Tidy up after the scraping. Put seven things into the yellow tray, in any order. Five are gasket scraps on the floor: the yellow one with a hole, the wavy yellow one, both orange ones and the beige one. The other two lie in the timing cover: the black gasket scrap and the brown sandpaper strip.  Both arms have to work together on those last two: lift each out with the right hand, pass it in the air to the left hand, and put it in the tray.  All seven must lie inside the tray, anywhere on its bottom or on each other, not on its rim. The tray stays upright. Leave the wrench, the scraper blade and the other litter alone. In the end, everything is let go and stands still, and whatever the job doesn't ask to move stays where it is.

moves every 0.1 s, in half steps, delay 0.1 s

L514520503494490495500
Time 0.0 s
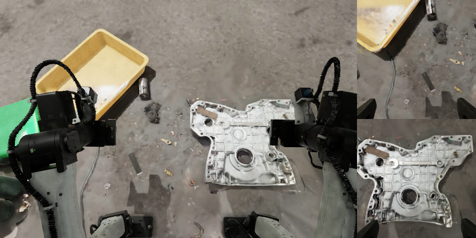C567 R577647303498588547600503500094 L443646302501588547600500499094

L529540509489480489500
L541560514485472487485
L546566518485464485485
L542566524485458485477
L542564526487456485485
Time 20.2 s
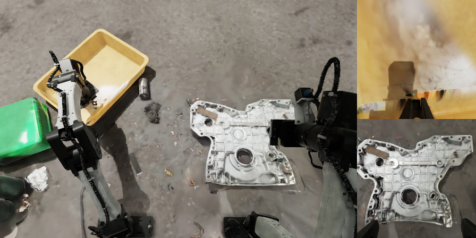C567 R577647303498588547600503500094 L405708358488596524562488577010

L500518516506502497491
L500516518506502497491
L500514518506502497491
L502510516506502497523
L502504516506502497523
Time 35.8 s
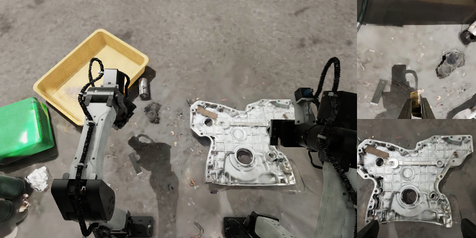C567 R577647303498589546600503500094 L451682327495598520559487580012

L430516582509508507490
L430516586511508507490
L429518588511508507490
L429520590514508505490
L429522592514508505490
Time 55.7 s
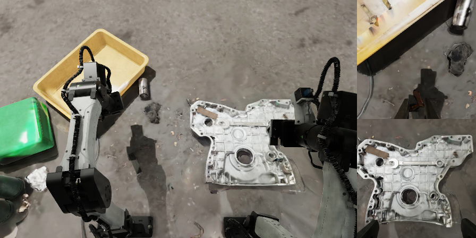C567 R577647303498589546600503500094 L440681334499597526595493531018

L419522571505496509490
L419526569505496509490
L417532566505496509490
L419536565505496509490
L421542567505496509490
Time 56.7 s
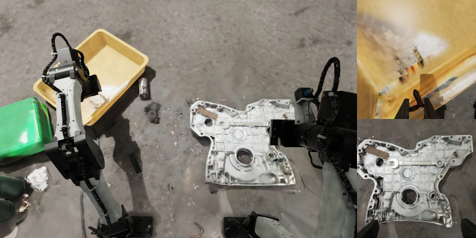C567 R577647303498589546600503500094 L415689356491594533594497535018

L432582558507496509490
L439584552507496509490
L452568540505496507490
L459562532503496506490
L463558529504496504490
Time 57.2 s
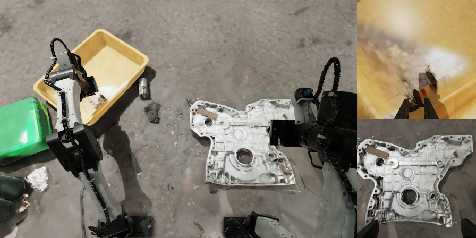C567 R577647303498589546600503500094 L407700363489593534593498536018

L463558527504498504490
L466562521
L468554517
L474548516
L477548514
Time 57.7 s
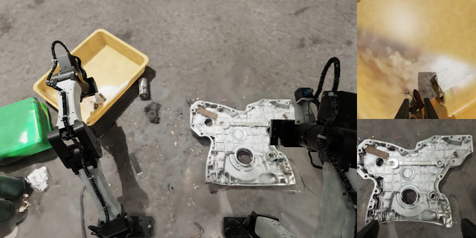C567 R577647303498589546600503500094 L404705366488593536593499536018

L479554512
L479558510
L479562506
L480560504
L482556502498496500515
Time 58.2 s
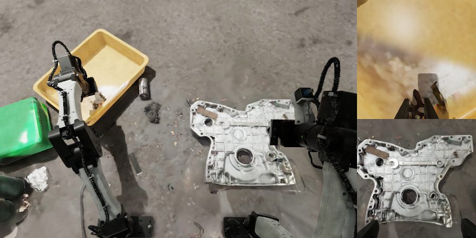C567 R577647303498589546600503500094 L403707367487592537594499535018

L484556498496496500515
L484556496496496500513
L484556496496496500500
L484554496496496500500
L486544497
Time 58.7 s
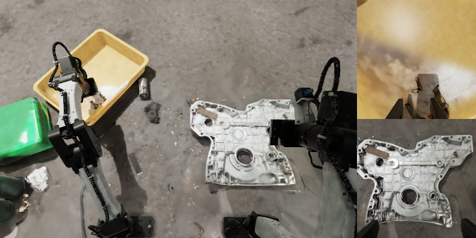C567 R577647303498589546600503500094 L402709368487592538593499536031

L490526497
L496508502
L498496504
L500496502
hold
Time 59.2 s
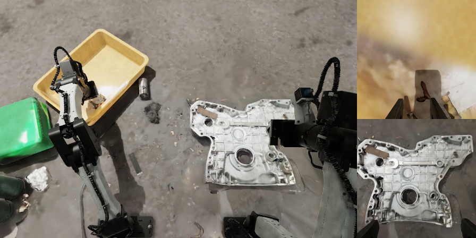C567 R577647303498589546600503500094 L401714367487592536593499537031

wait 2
L502498498
hold
L502498498
L502498498
L502496498
L502496500
L502496500
L502496500
R491510509496494496485 L502470498
R482520516495486493485 L504442498
R476528524491480491478 L513416493
R477534530491478489485 L521394490
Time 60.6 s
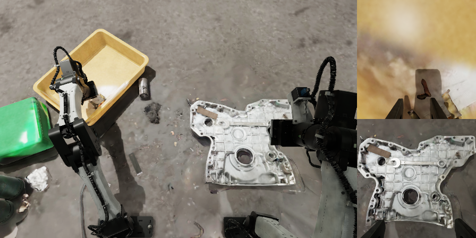C567 R576648304497589546600503502079 L401714367487593535593499537031

R483532529491480487493 L524400482
R483534531491480485485 L541390474496500500500
R481534532491478485485 L553378473496502500500
R483530529493480487492 L551390475
R483534531493478487485 L560404464496502498500
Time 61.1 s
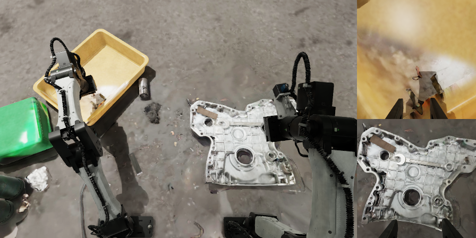C567 R570653308495592539599499516051 L405701365487593533593500537031

R479536532493474485486 L563416454494500497500
R472542536491470485493 L573430447492500497500
R472546540489468485500 L582444442490502497500
R472546540489470485500 L586460440488502497500
R472542538489468485500 L584468442488500497500
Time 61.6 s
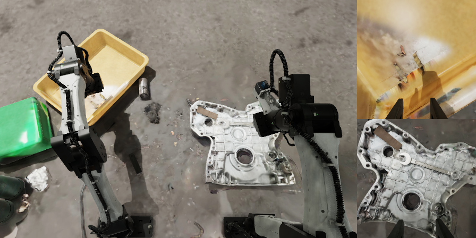C567 R565660314494594533595495532037 L417691359489595529594500535031

R470538539491468485500 L582478442490500497500
R472534540493468487500 L580480441490500497500
R472528544495466487500 L578482443492500497500
R470526543497466488500 L575482449494498497500
R468526543495466489500 L575486449494498497500
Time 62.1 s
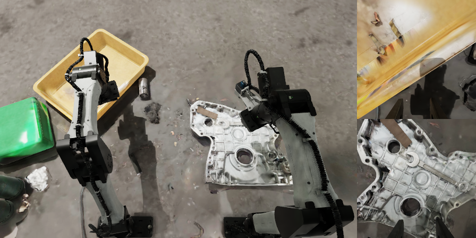C567 R558668319494597524587494549037 L433692349492598520595501533031

R468528541495466489500 L575486451496498498500
R468530541495464489500 L575486453496498498500
R468532537493464491500 L575486455498498498500
R466532537493464491500 L574486457498498498500
R466532537493464491500 L575488455498498498500
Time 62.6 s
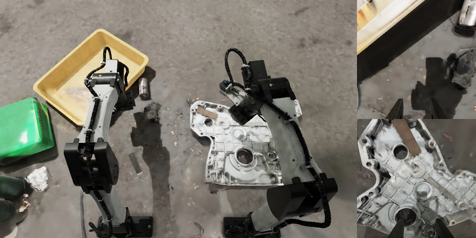C567 R552675326493598518575493565037 L449695339494599513595501531031

R465534533491464493500 L574490457498498498500
R465536531489464493500 L573490455498498498500
R467538527488464495500 L573492455498498498500
R468542521486462495500 L573492455496498498500
R468544515484462494500 L573492455496498496500
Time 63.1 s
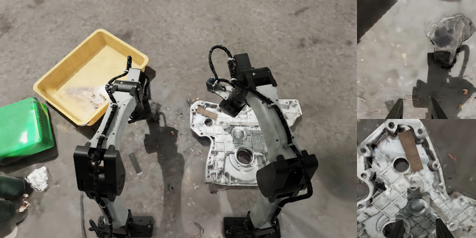C567 R546680335493599515563493578037 L462697331496600508596502529031

R469546513482462494500 L573492453496496496500
R469550509482462496500 L573494449494496495500
R469552505480462498500 L577494451495496493500
R472554501478466498500 L577498449493498491500
R472554501478468500500 L577502449493498491500
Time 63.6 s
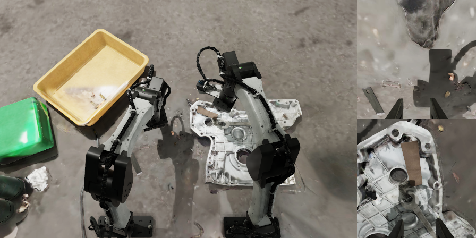C567 R541689342494599509544495589037 L478700323496600503596503528031

R472560495478476500500 L575510449493496491500
R477558490478484500500 L573512453495496491500
R481544484480490500500 L554508463495496491500
R483536484482492500500 L543512472497496492500
R486532481484494500500 L534514477499496492500
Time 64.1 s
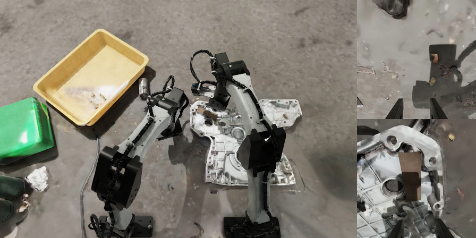C567 R539698345494600502536500593037 L490704315497600500596503527031

R488532481484494500500 L533520475499496494500
R488532479484494500500 L532516477499498494500
R488532481484494500500 L528508483499498494500
R488530481484494500500 L521506486499498494500
R488528481486494501500 L517508486496498496500
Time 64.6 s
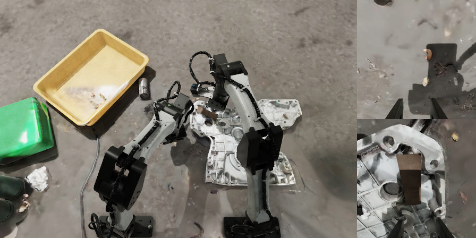C567 R538701345495600500536502593037 L494709313498600501596502528031

R488526483486494501500 L516512483496500496500
R488524483486494501500 L516514483496500496500
R488528483486494501500 L514518483494500495500
R488526481486494501500 L513514485494500495500
R488520481488494501500 L513510487494500495500
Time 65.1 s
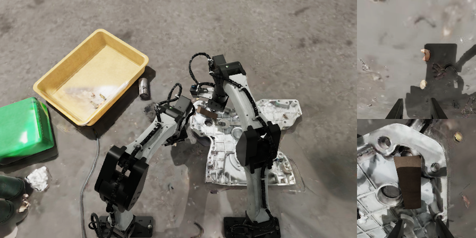C567 R538703346495600499536503593037 L495711313498600502596501529031

R488518481488494501500 L511508485494500497500
R490518481488494501500 L510508483492500497500
R490518481488494501500 L510506481492502499500
R490518481488494501500 L508506483492502499500
R492516481488496501500 L506506482492502499500
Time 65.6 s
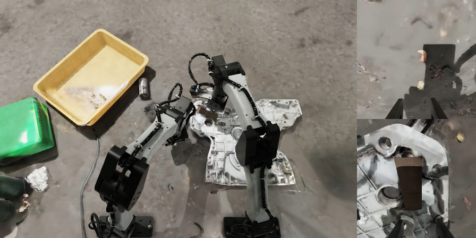C567 R538704346495600498535504594037 L497711313499600502596500529031

R494508483490498501500 L501506486492500499500
R497500490 L497506488494500501500
R501496494 L497504490
R500496496 L495502491
L497500494
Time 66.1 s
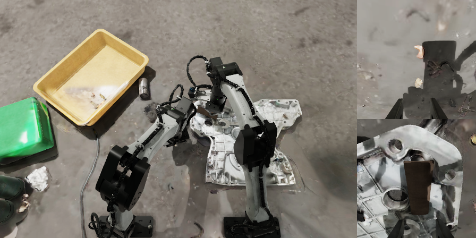C567 R537706344495600493534508594037 L497712312500600500596499529031

L496500496
hold
hold
hold
hold
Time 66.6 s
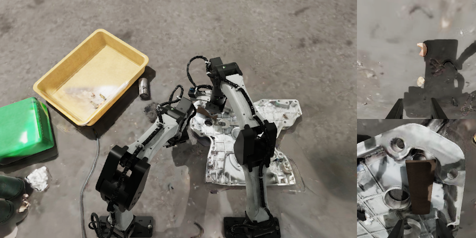C567 R537706343495600492534509594037 L497712311500600499596501529031

hold
R500508502 L504514504
R496516502 L509528509
R496516502 L509528509
R498526502 L509524513
R498534504 L510514519506498497500
R497536506 L510512521509498495500
R497532510 L510512521509498495500
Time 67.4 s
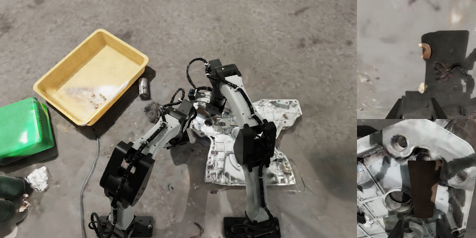C567 R537708342495599490534511594037 L497717310498600495596504528031

R495526512506500501500 L510510521509498495500
R495524512506500501500 L508514519509498495500
R495524512506500501500 L508516517509500495500
R497524510506500501500 L507518515506500497500
R497520508 L508512517509500495500
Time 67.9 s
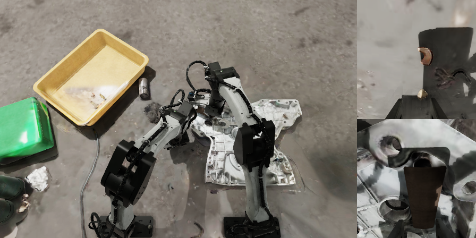C567 R536712342495599490533511594037 L497719310498600496596503528031

R497514510 L508508519509500495500
R497510508 L508506519509500495500
R499510508 L508504517509500495500
R499510506 L508504517509500495500
R499508506 L508504517509500495500
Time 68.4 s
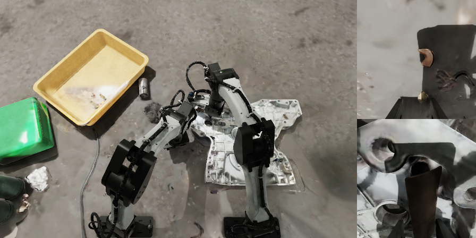C567 R536714343495599491533510594037 L497720310498600496596504528031

R500504504 L508504517509500495500
R500498504 L508504517509500495500
L508504517509500495500
L508504517509500495500
L508506517507500495500
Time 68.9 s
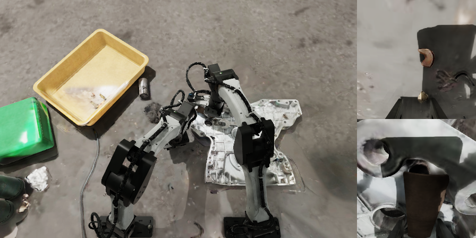C567 R536715343495600492533510594037 L497720310498600496596504528031

L508504517509500495500
L507504515506500497500
L507504515506500497500
L507504515506500497500
L507504515506500497500
L507504515506500497500
L507504515506500497500
L507508515506500497500
L507510515506500497500
L507510515506500497500
L507510515506500497500
R500498500500500500463 L507510515506500497469
R500498500500500500463 L507510515506500497469
R500498496498500500473 L499510512504498500489
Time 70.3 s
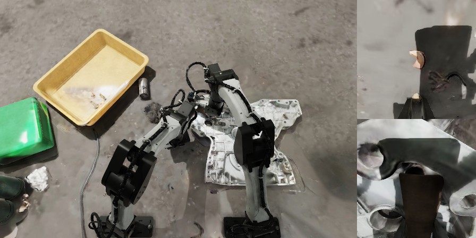C567 R536715344495600493533508594028 L499720311500600497596500528011

R500498496498500500473 L495508506502498502492
R500498496498500500473 L495508506502498502492
R500498496 L495510506502498502492
R503470492 L495482506
R503444490 L495454506
R505418486502500502490 L495428506
R505398488508500503490 L497404508
R506416484506500503490 L495412506
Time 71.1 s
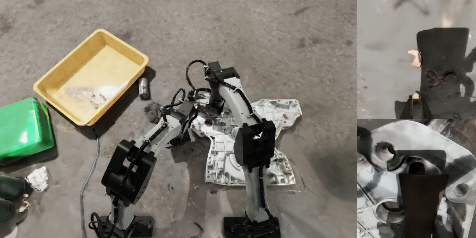C567 R536712343495600493533508594028 L499719311500600497596500528010

R505436490 L492430499
R505458494 L488446495
R505472494 L490452497
R505476494 L492452501
R502476496 L494452503
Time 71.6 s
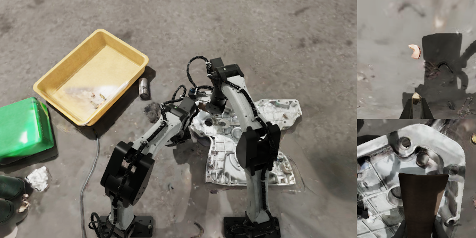C567 R537704342494600495533507594028 L499714311500600496596501528010

R502478498 L495456506506500499492
R502480500 L495470506
R502486500 L494490501
R502492500 L494502499
L496506500
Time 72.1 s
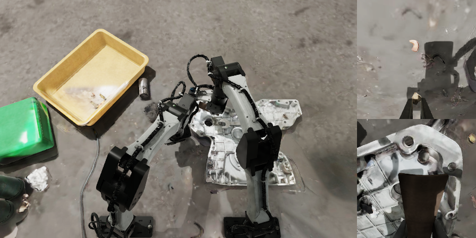C567 R537701342494600495533506594028 L499707312501600499596499528010

L498506502
L500506502
L500506502
L500506502
L500506502
L500506502
L500506502
L500504502
L482492516504496502492
L465480531506492503492
L447466545510490503492
L441454551512490503492
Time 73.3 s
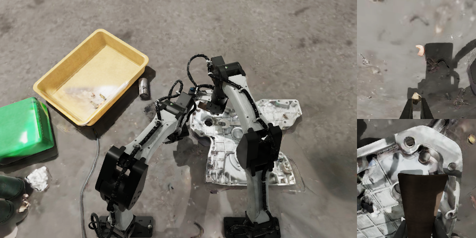C567 R536701342494600496533506594028 L496706314500600500595500531010

L441448549512492503492
L442446543512492503492
L442444543512492503492
L438444542512492503492
L437446546514492503492
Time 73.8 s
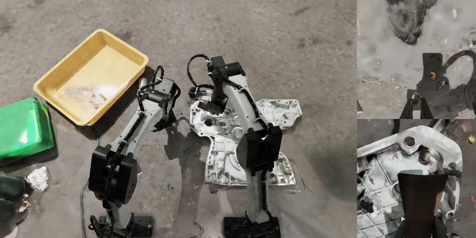C567 R536701342494600496533506594028 L485700324499600507592499538010

L437450546514492503492
L437456546514492503492
L437462548512492503492
L435470550512492503492
L435478552510492503492
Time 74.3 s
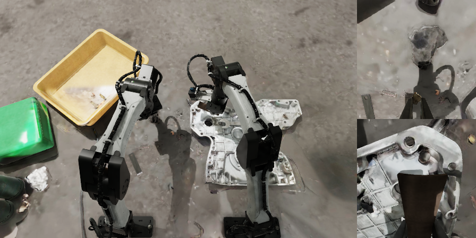C567 R536701342494600496533506594028 L471690336497598518589495546010

L435492554508492503492
L436500556508492503492
L436504558508494503492
L436502560510494501492
L438504562512492501492
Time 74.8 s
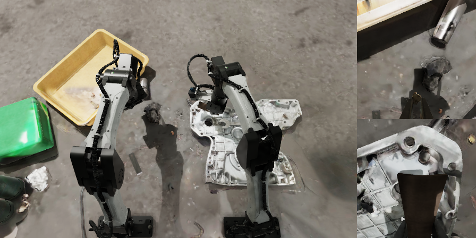C567 R536701342494600496533506594027 L456687345494597524585493552010

L438504564514492501492
L439506571516492500492
L438504578518494500492
L436506580520492498492
L438506580520494498492
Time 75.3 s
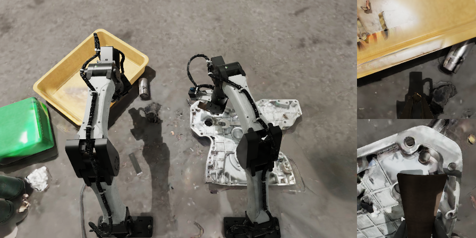C567 R536701342494600496533506594027 L442687355491595528581491558010

L440510581520494496492
L442514583520494496492
L444522581522494496492
L446526579523494494492
L450536578523496494492
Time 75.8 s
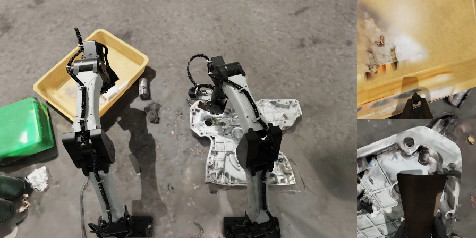C567 R536701342494600496533506594027 L428690366487593534576487564010

L452542580525496494492
L459554574525496494492
L467558569525496494492
L482544561523498494492
L491550549517500494492
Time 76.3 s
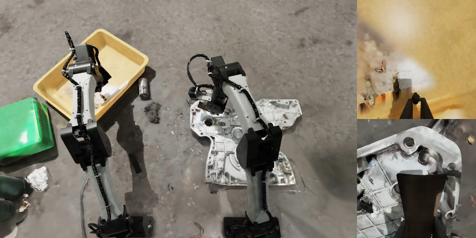C567 R536701342494600496533506594027 L417699374485590541572482567010

L496552544513502493492
L496558538511502493492
L497558532509502493492
L497546528509502495492
L500538526509502495492
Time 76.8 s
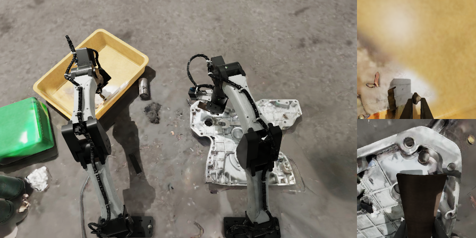C567 R536701342494600496533506594027 L415705377485589543572480567010

L502534526509504495492
L504538524509504495492
L502544522507504495492
L502546520507504495492
L502540522507504495492
